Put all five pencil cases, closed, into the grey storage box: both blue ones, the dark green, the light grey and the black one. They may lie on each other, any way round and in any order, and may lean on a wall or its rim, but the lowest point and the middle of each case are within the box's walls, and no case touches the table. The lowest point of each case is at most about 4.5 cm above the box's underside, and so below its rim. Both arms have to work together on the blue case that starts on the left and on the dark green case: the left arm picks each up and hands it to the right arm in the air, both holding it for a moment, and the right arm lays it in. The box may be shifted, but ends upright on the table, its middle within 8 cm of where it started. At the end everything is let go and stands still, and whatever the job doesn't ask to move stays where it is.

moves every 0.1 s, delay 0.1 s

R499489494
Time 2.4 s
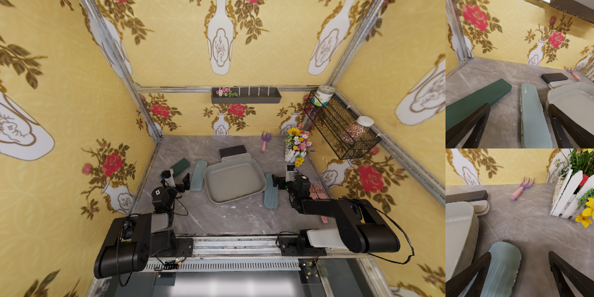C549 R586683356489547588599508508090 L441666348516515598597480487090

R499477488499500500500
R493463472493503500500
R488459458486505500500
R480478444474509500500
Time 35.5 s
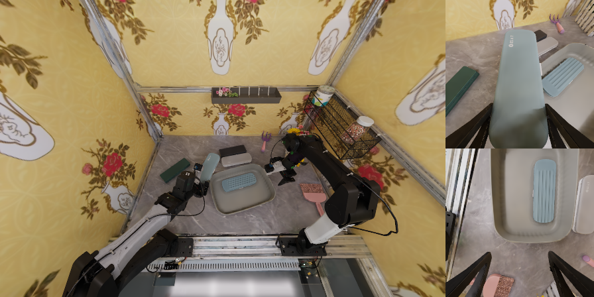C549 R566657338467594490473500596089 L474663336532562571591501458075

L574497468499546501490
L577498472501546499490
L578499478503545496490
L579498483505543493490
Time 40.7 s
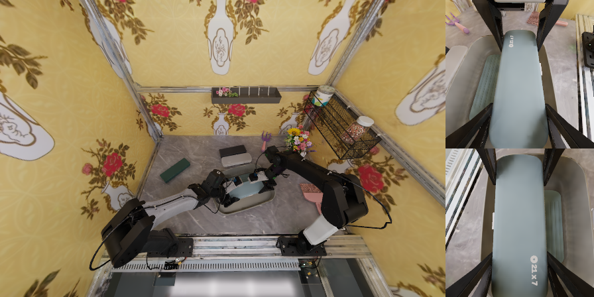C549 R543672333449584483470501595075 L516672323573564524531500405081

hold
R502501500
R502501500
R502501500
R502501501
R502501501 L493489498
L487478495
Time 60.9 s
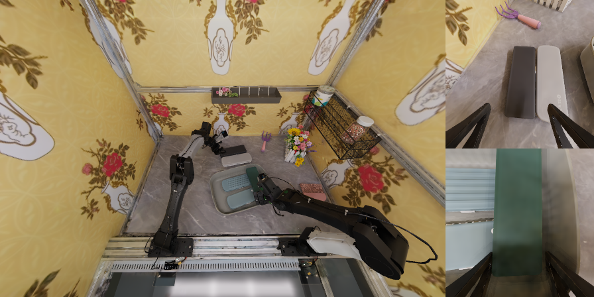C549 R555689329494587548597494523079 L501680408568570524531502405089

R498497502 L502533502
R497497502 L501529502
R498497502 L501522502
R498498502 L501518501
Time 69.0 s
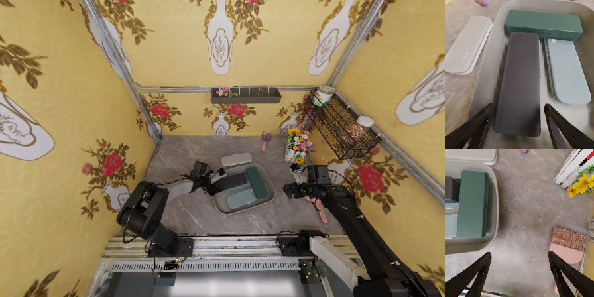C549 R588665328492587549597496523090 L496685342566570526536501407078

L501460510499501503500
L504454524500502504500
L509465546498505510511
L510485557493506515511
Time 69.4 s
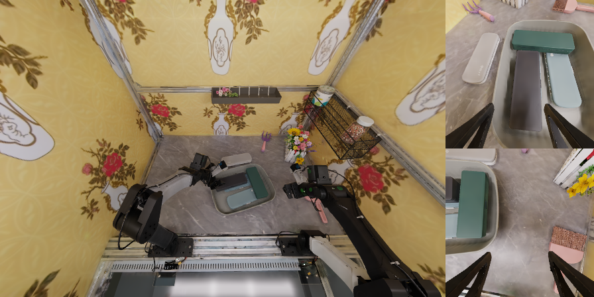C549 R588665328492587549597496523090 L498671349567569528534504406080

L510506564489507520507
L506517563488507522500
L503525558488506522500
L502532553489506522500
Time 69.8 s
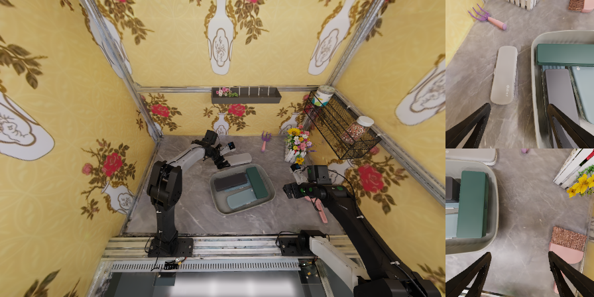C549 R588665328492587549597496523090 L507667377560577522527506404089

L496539531489504518500
L492543512489503515500
L487535491488501512500
L488520490492501509500
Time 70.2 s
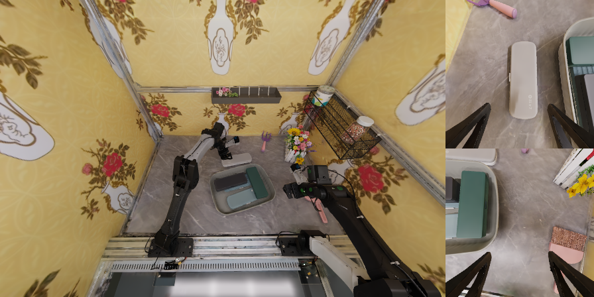C549 R588665328492587549597496523090 L510676392552584516522505403089

L490509490495500507500
L492504493497500505500
L493504495498500504500
L493503496498500504500
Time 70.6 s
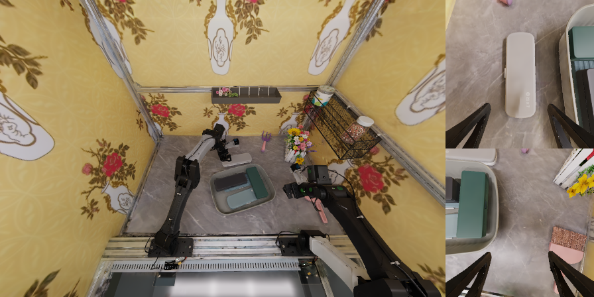C549 R588665328492587549597496523090 L509679390549586512521502402089

L494503496498500504500
L496502498
L498503499
L499505499
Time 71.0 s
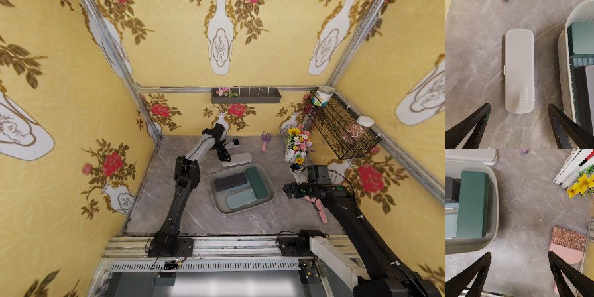C549 R588665328492587549597496523090 L508678390546588512521502402089

L499506499
L500505499
L500503500
hold
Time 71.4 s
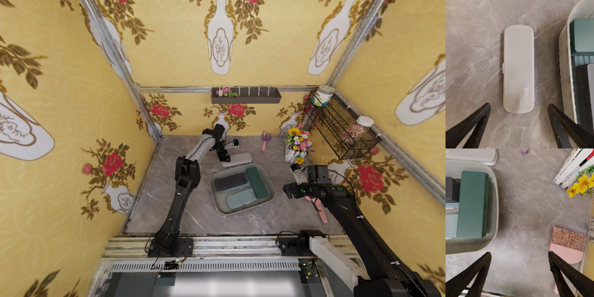C549 R588665328492587549597496523090 L507680389545589510521501402089

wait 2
L507508503
L514516505500499499500
L518527507
L518532507
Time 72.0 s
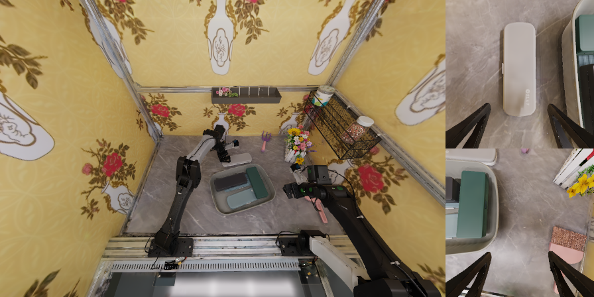C549 R588665328492587549597496523090 L508683390545589510521500402089

L516527505
L512523503
L507519503
L505516504
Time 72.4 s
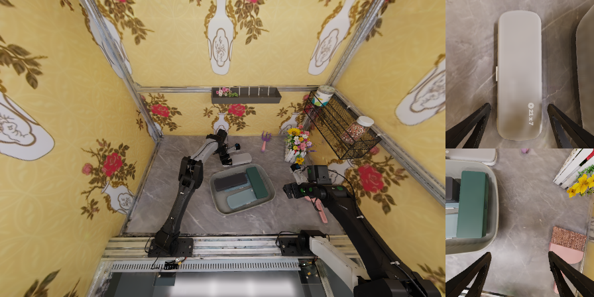C549 R588665328492587549597496523090 L511692391545589509521500402089

L505510503
L504507502
L503505500
L503504500
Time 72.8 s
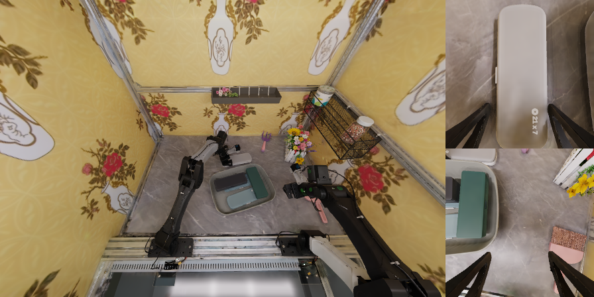C549 R588665328492587549597496523090 L511695392546588511521501402089

L503504499
L503504498
L502504498
L502503498
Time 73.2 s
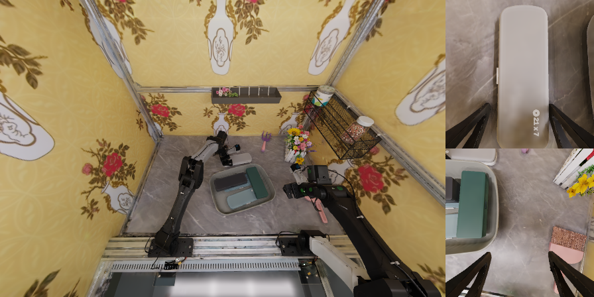C549 R588665328492587549597496523090 L511695392546588511522501402089

L502500499
L502499500
hold
hold
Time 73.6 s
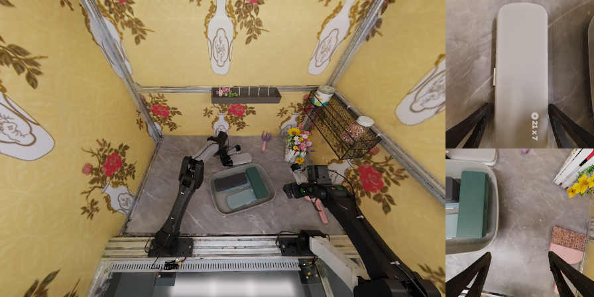C549 R588665328492587549597496523090 L512696392546588511522501402089

hold
hold
L500500500500500500460
L500500500500500500460
L500500500500500500460
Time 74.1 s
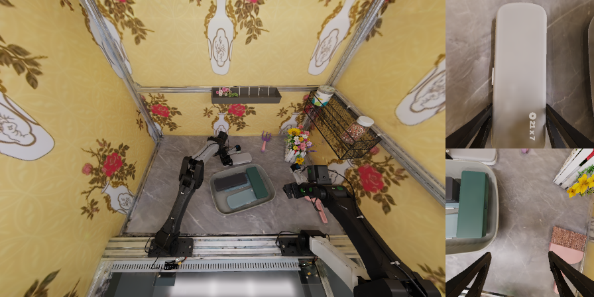C549 R588665328492587549597496523090 L512696392546588511522501402074

L500500500500500500460
L500500500500500500460
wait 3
L499488497
L497475495
L496458491
L494440488
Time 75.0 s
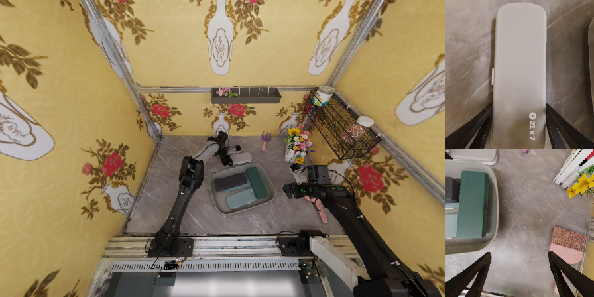C549 R588665328492587549597496523090 L512696392546588511522501402075

L493423486
L494411486504500498490
L490405475505500497490
L486407461504500497490
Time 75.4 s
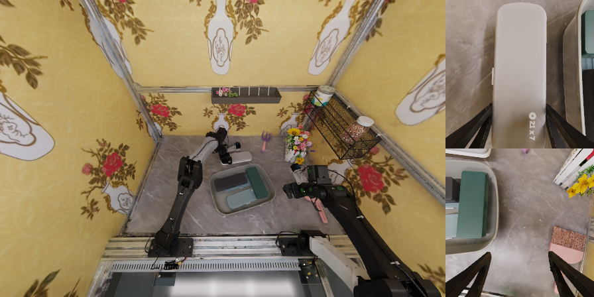C549 R588665328492587549597496523090 L510683387544589508522498403075

L483417445503499498490
L484427438503499498490
L488444431503498498490
L493456430504498497490
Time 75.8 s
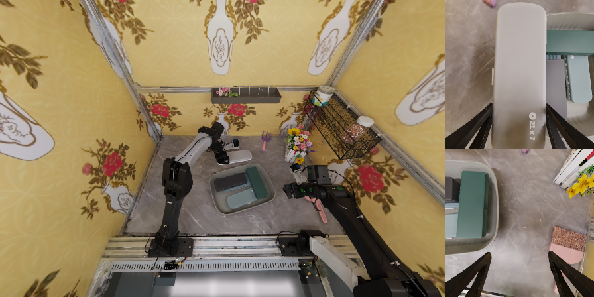C549 R588665328492587549597496523090 L504662370544590508523497403075

L496473429505497497490
L499483431506496496490
L503498436506495496490
L506508441507494496490
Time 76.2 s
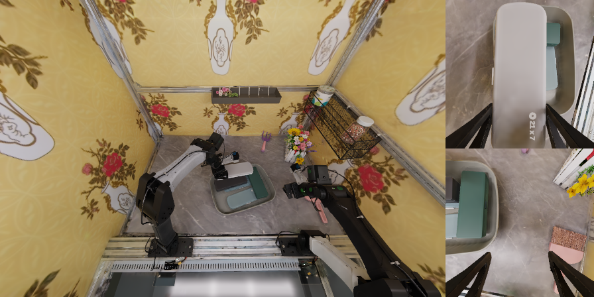C549 R588665328492587549597496523090 L502659343542590506523495403075

L509518451507493495490
L511524459507493495490
L511520478508493494490
L512514493508493493490
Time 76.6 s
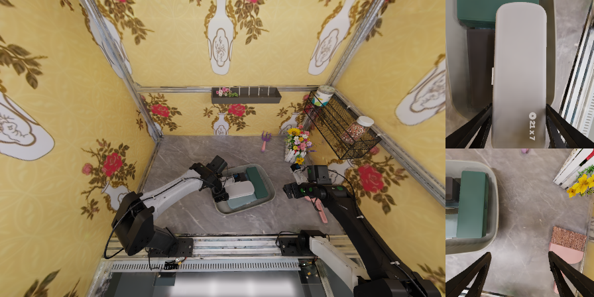C549 R588665328492587549597496523090 L502671320540592505525495403075

L511499507509494492490
L510489513509495492490
L509482513508497493490
L507482510507498494490
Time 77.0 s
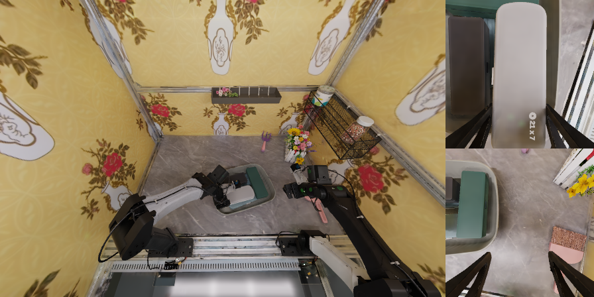C549 R588665328492587549597496523090 L504676318540591509529497404075

L505484508506499495490
L504484507505499495490
L504486506505500496490
L503491504503500497490
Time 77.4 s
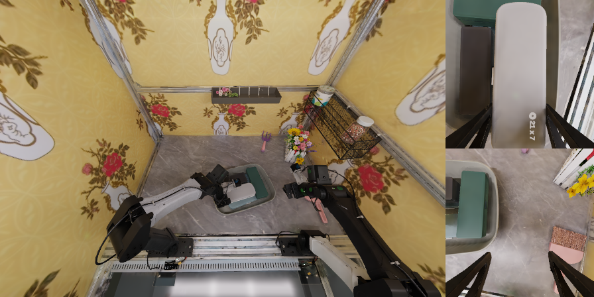C549 R588665328492587549597496523090 L505674320543589513530499405075

L502496502
L501498502
L501498501
hold
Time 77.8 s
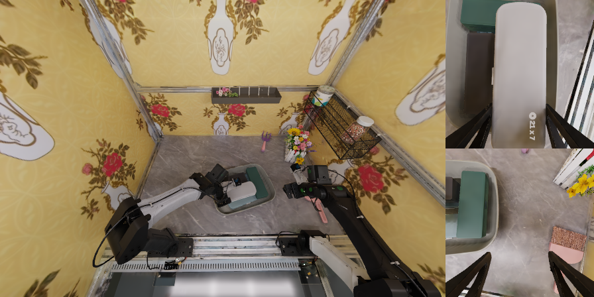C549 R588665328492587549597496523090 L505673320545588514530501405075

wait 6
L502513499499500500490
L503529498497500501490
L503542498497500501490
L500553496495500502490
L499549495496500502490
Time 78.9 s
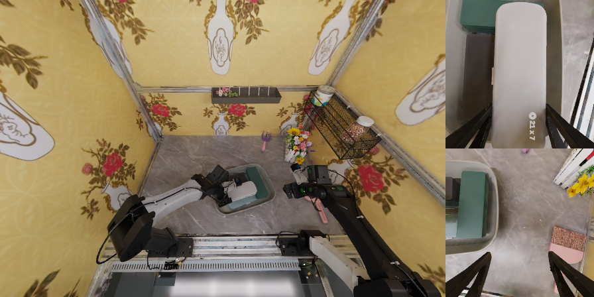C549 R588665328492587549597496523090 L506678321545588515530501405075

L500538497
L502528498
L501526497
L499522495
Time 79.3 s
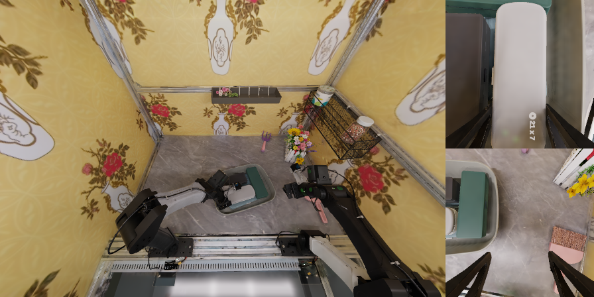C549 R588665328492587549597496523090 L506686322545588515530501405075

L497519494496500501490
L496515493496500502514
L496514493496500502510
L496514492496500502509
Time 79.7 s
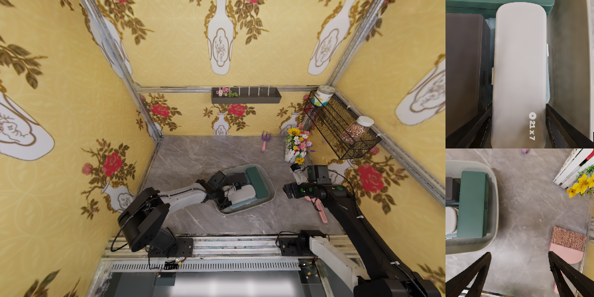C549 R588665328492587549597496523090 L507688322546587516530502405080

L496513492496500502500
L495512492496500502500
L496508494497500502500
L497491496
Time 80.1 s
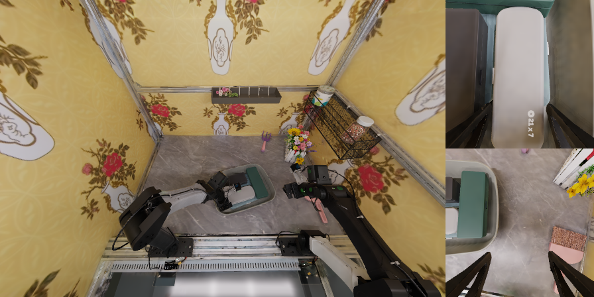C549 R588665328492587549597496523090 L507689322546588515530501405085

L497477496
L486459501
L477442507
L458443511499500500505
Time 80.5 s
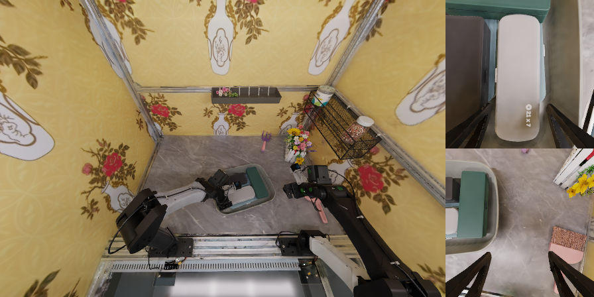C549 R588665328492587549597496523090 L506682322546588515530500405085

L442453512498501503505
L444472503496503505500
L455483496495505505500
L475491489495507503500
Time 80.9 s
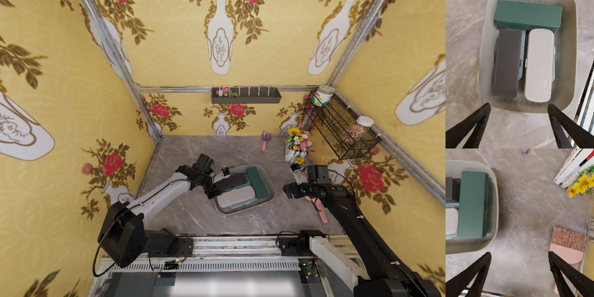C549 R588665328492587549597496523090 L491667331546587519536502407089

L488494488496506502500
L495495490498505501500
L498494493499503500500
L499493495
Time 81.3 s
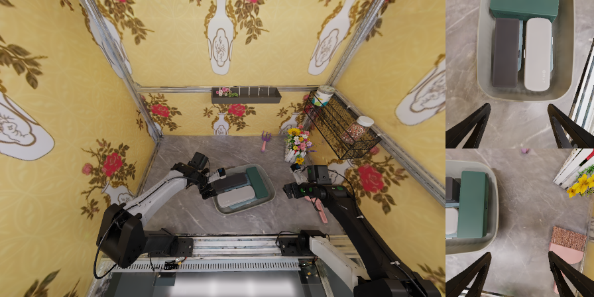C549 R588665328492587549597496523090 L487667329544588514532500405089

L499493496
L499494497
L499496498
L499499499
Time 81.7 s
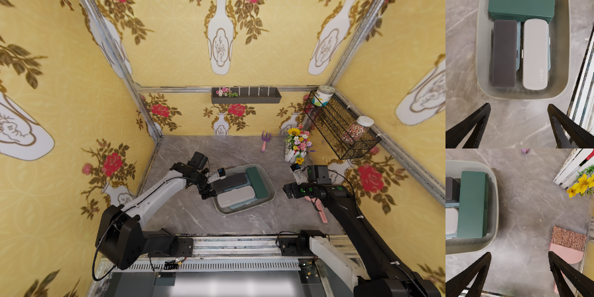C549 R588665328492587549597496523090 L487665328545588514530499405089

hold
hold
hold
hold
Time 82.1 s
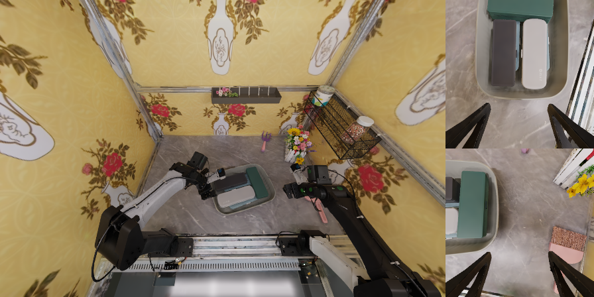C549 R588665328492587549597496523090 L487665328545588513530499405089

hold
hold
hold
hold
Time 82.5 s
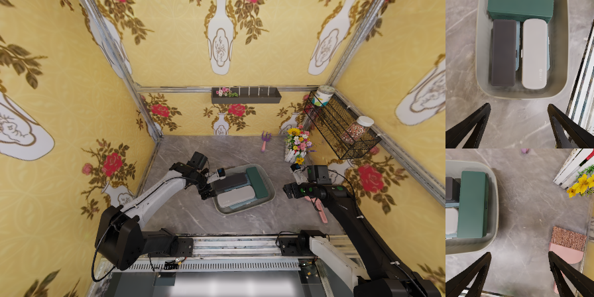C549 R588665328492587549597496523090 L487665328545588513530499405089

hold
hold
hold
hold
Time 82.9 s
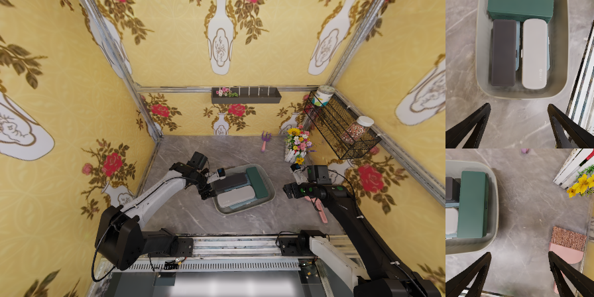C549 R588665328492587549597496523090 L487665328545588513530499405089

hold
hold
hold
hold
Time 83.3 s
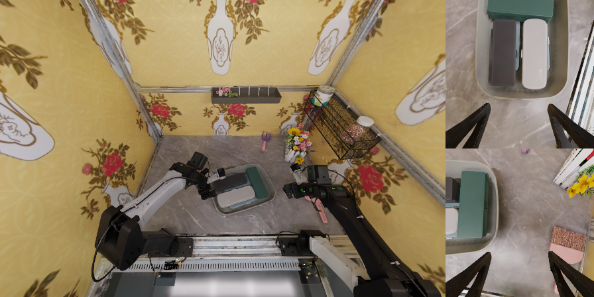C549 R588665328492587549597496523090 L487665328545588513530499405089

done
